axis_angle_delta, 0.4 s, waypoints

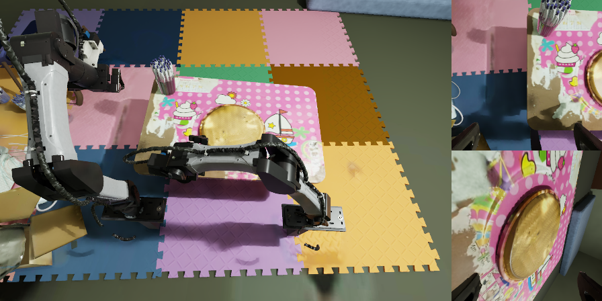R 190 86 104, 74 -15 -65, 65 -8 76, 93. L 276 356 311, 48 -1 -88, 0 -100 1, 93. Camera -190 -4 832, 46 1 -89, 4 -100 1

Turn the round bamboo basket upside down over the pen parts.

right position: 0.5 -0.8 1.0; rotation: -0.45 -0.79 -0.42 1.6
left position: 0.0 0.0 0.0
